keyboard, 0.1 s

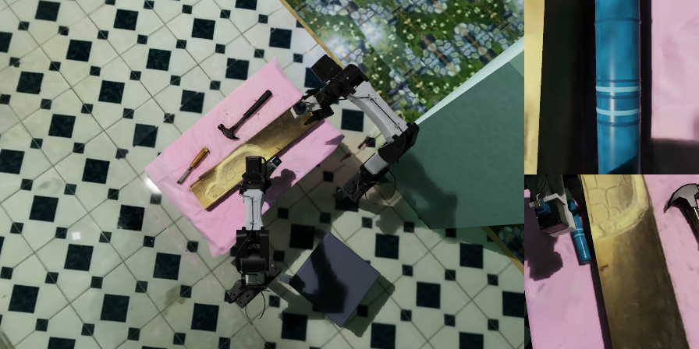R 145 1159 437, -53 80 -27, -47 -1 88, 46. L -6 1393 278, 11 93 36, 68 20 -71, 34. Camera 1420, 0 98 20, 100 0 0

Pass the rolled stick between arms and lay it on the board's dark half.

L> x1
